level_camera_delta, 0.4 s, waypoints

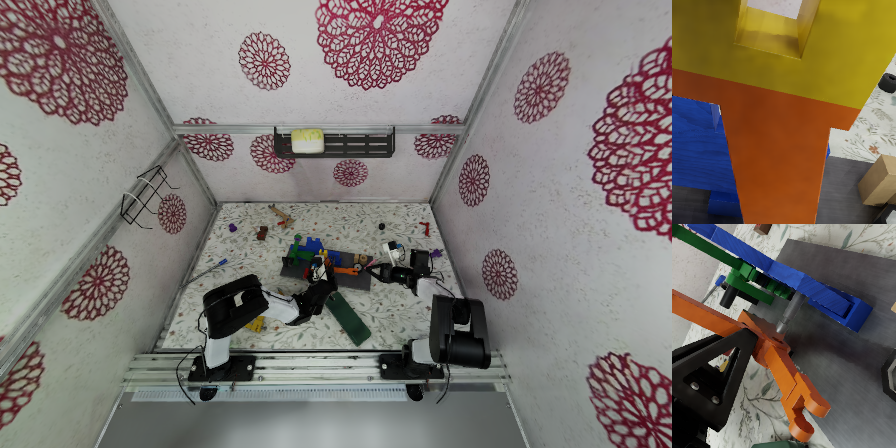R 124 761 412, -87 33 37, 47 78 42, 16. L -27 794 441, 24 25 94, 95 -25 -18, 17. Camera 887, 0 77 64, 100 0 0

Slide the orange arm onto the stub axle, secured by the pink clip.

R500500500500500500484 L504494507501499499483
